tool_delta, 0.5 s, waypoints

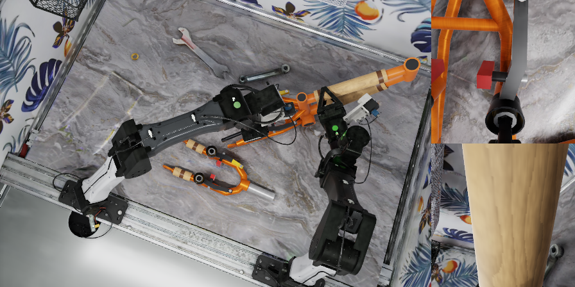R 306 1007 396, -16 12 98, 43 90 -4, 35. L 122 1050 318, 32 94 10, 24 2 -97, 11. Camera 1181, 0 97 25, 100 0 0

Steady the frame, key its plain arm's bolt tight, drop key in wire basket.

R500500500500500500493 L508500462500507498489
